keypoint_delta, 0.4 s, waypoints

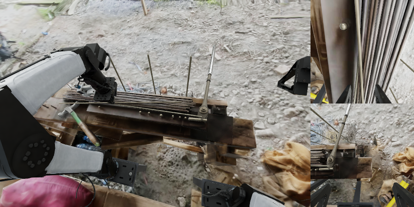R 312 261 160, 8 90 43, 98 1 -19, 95. L -235 471 273, 0 100 4, 8 -4 100, 37. Camera 563, -9 89 45, 100 10 0

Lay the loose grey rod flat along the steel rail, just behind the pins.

L498504496500504484504498492
